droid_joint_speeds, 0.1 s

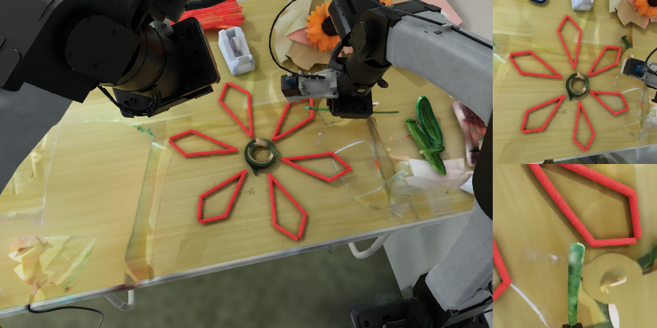R joints 6 104 79 -53 0 -71, 378 -274 88, 19 2 -98, 96 -23 18, 3. L joints -50 113 139 -85 -8 -52, 304 -12 321, 44 -31 -84, 1 -94 34, 27. Camera -4 1 703, 44 -13 -89, -23 -97 3

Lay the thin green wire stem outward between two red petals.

[0.15, 0.14, 0.08, 0.02, 0.00, -0.55, 0.99, 0.00, 0.00, 0.00, 0.00, 0.00, 0.00, 0.70]
